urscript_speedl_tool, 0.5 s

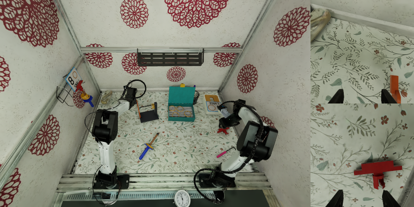R 480 788 455, -1 98 19, 97 -4 24, 51. L -211 768 670, -26 67 70, 94 2 33, 47. Camera 885, 0 77 64, 100 0 0

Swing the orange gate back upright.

speedl(in_tool([-0.041, 0.043, 0.008, 0.03, -0.07, -0.08]), a=5) # right
rq_move(117) # right
speedl(in_tool([0.001, 0.054, 0.001, -0.09, -0.16, 0.05]), a=5) # left
rq_move(129) # left
